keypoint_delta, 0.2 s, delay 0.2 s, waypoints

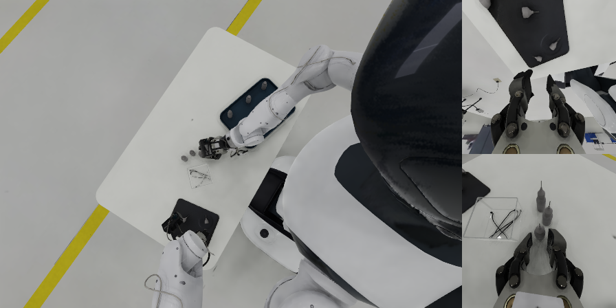R -121 944 176, -81 52 -26, -30 0 95, 30. L -113 851 -157, 2 100 -2, 73 0 68, 25. Camera 972, 0 98 18, 100 0 0

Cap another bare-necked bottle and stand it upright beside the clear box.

R499501501502500495500500504 L492502492510499495506499487
